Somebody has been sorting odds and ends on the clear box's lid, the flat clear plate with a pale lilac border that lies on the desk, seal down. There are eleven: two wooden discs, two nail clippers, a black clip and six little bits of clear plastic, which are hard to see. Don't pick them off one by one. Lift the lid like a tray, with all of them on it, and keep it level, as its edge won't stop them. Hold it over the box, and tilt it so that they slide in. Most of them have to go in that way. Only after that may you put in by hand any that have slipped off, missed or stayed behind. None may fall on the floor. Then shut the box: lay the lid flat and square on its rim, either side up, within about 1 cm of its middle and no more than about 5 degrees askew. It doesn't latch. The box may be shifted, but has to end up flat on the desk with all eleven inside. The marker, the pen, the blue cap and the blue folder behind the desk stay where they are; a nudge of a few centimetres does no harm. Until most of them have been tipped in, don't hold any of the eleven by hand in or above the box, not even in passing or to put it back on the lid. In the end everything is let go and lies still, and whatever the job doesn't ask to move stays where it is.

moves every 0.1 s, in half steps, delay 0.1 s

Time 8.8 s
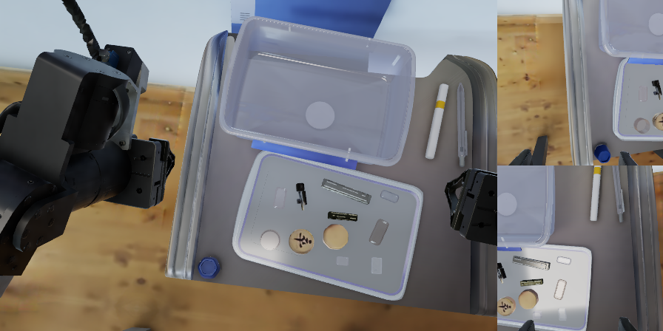C576 R563640274494592540597515481055 L476637285523591534596483478056

R475536489503504516492 L571550500495498491492
R475536489502504514500 L570548500495498491495
R475536487502506514492 L570550500495498491491
R477536489502506514493 L571548500495500491492
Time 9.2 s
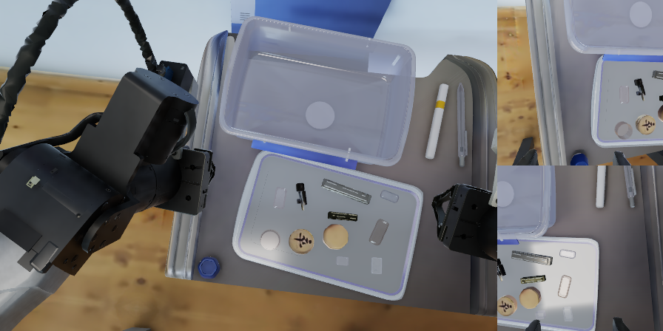C576 R561647272491592539596519478044 L487645284527591530595479477045

R477534489502504514500 L569544498495500491495
R479522494504502511500 L548532499496498493500
R482516497504502511494 L540528500496498493494
R484514497503502509494 L535526497496498493494
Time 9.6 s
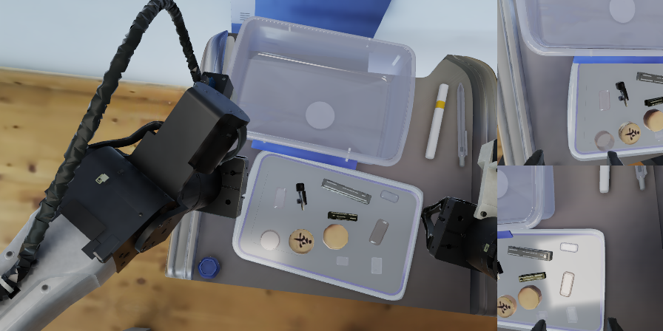C576 R559652270488591539594523475038 L496650284530591529594476476039

R484514495503502509500 L536528494494500496500
R484514495501502508500 L534528493494502496500
R486510496502500508500 L525524494495502497500
R486508496502500508500 L519520494
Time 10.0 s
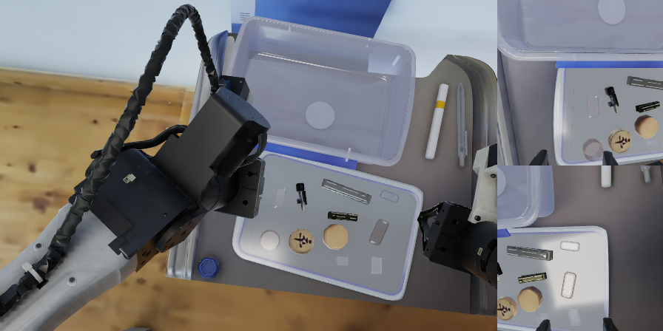C576 R558655269487591539593525474035 L501653284532590528593474476036

R486508496502500508500 L518520492
R486506496502500508500 L518522492493502498500
R486506496502500508500 L516522492493500498500
R488506496500500506500 L514522491494500500500
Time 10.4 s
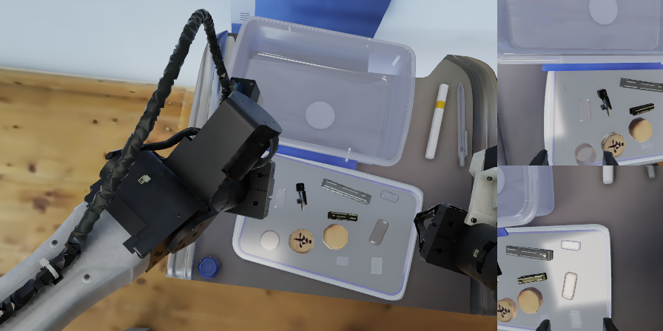C576 R558657269486591539593526473035 L503654284534590528593473475036

R488502496500500506500 L510518491
R489500497 L506516492
R489500497 L500514494
R488500496 L499514492
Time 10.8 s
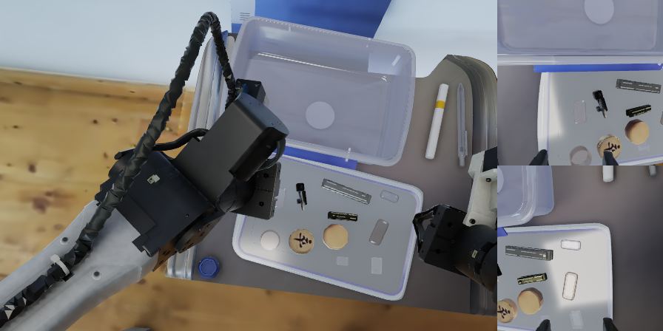C576 R558657269485591539592527472035 L505655283534590528593472475036

R488500496 L499514492
R490498495 L498514492
R492498496 L498512492
R497500497 L500508494
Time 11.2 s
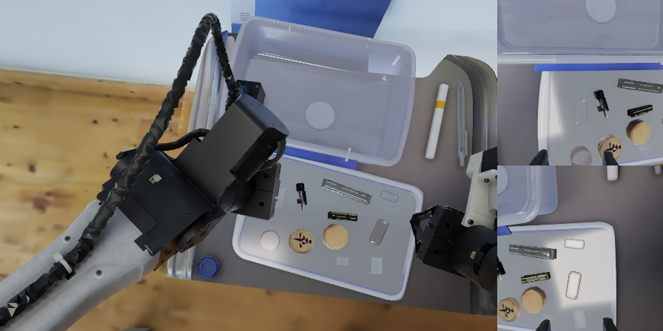C576 R556657269484590540592528473035 L505656283534590527593473476036

R497500497 L501504496
R499502496
R499502496
hold
